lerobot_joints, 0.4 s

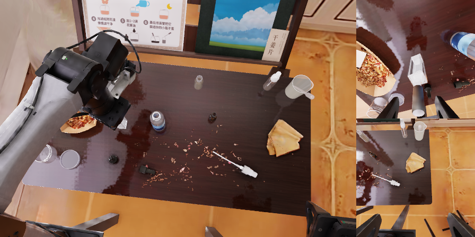R joints -53 59 76 -84 -27 -48, 178 -335 258, 56 2 -83, 1 -100 -1, 92. L joints -17 105 92 -77 0 4, 327 132 123, -1 1 -100, -36 -93 0, 50. Camera 179 -53 760, 24 3 -97, 14 -99 0
{"right_j1.pos": -53.2, "right_j2.pos": 59.5, "right_j3.pos": 76.3, "right_j4.pos": -84.4, "right_j5.pos": -26.7, "right_j6.pos": -48.0, "right_grip.pos": 100, "left_j1.pos": -16.9, "left_j2.pos": 105.4, "left_j3.pos": 92.5, "left_j4.pos": -77.0, "left_j5.pos": 0.4, "left_j6.pos": 3.8, "left_grip.pos": 54}

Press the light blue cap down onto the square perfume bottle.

{"right_j1.pos": -53.2, "right_j2.pos": 59.5, "right_j3.pos": 76.3, "right_j4.pos": -84.4, "right_j5.pos": -26.7, "right_j6.pos": -48.0, "right_grip.pos": 100, "left_j1.pos": -17.1, "left_j2.pos": 105.3, "left_j3.pos": 91.6, "left_j4.pos": -75.9, "left_j5.pos": 0.2, "left_j6.pos": 3.6, "left_grip.pos": 54}
